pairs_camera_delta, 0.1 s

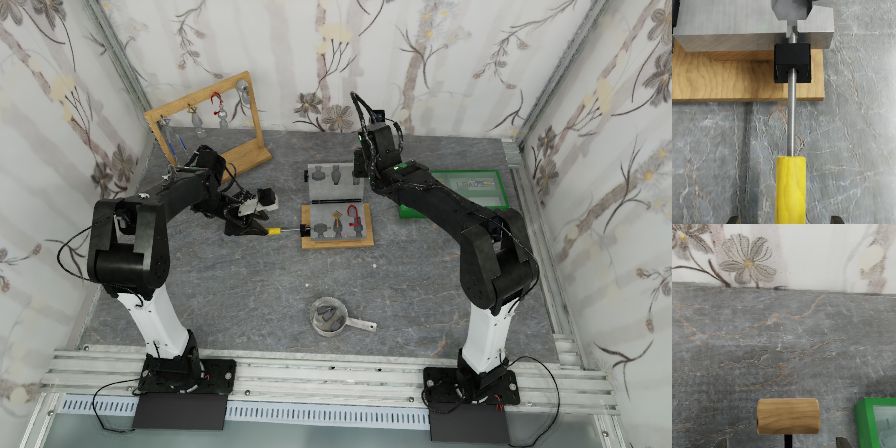R 89 -170 948, -5 -39 92, 100 -3 3, 47. L -182 2 960, 65 35 67, 5 87 -50, 39. Camera 903, 1 -53 -85

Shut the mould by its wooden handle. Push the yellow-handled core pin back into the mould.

R: position x=+0 y=-9 z=+9 rotation rx=+0.7 ry=-0.6 rz=-0.5 grip=+1 | L: position x=+7 y=+12 z=+17 rotation rx=-1.5 ry=-1.2 rz=+0.0 grip=+1
